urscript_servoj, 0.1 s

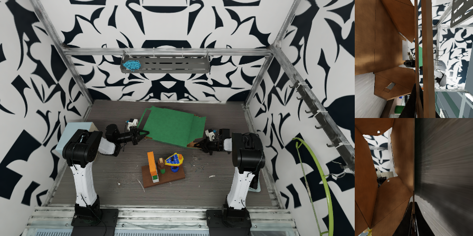R joints -3 116 51 2 -58 28, 375 -181 31, 28 84 -47, -11 -46 -88, 3. L joints -7 123 48 69 68 -83, 401 103 120, 26 -96 -4, -1 -4 100, 2. Camera -114 -63 914, 62 0 -78, 1 -100 1
servoj([-0.0558, 2.0231, 0.8949, 0.0264, -1.0149, 0.4895]) # right
rq_move(248) # right
servoj([-0.1158, 2.1386, 0.8390, 1.2088, 1.1909, -1.4559]) # left
rq_move(248) # left

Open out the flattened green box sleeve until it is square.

servoj([-0.0385, 2.0059, 0.8462, 0.0828, -1.0432, 0.4995]) # right
rq_move(255) # right
servoj([-0.0996, 2.1471, 0.8821, 1.2035, 1.1813, -1.4849]) # left
rq_move(255) # left
